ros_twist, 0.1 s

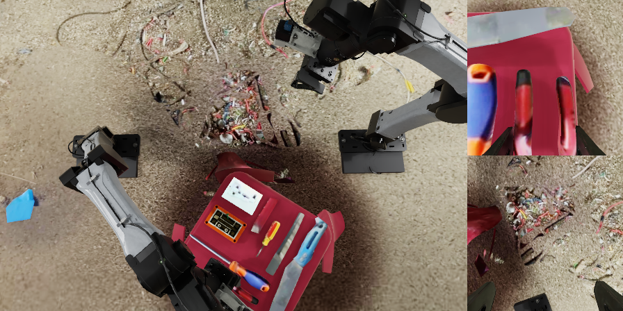R 98 -138 321, 14 39 -91, 94 -35 0, 91. L -391 35 241, -31 -45 -84, -83 56 0, 54. Camera -255 21 1019, 21 0 -98, -2 -100 0

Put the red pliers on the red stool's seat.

right_twist: {linear: {x: 0.000, y: 0.000, z: 0.000}, angular: {x: 0.00, y: 0.00, z: 0.00}}
right_gripper: {position: 0.092}
left_twist: {linear: {x: 0.000, y: 0.000, z: 0.000}, angular: {x: 0.00, y: 0.00, z: 0.00}}
left_gripper: {position: 0.012}
